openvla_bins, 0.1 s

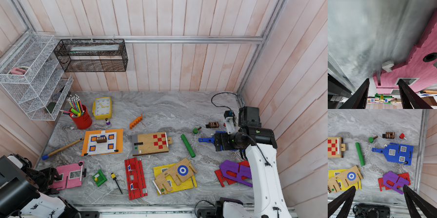R 260 136 748, -5 23 97, 99 -8 7, 94. L -488 350 825, 28 57 77, -20 -75 63, 60. Camera 877, 0 -64 -77

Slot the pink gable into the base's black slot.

128 128 128 128 128 128 255 128 128 128 128 128 128 164
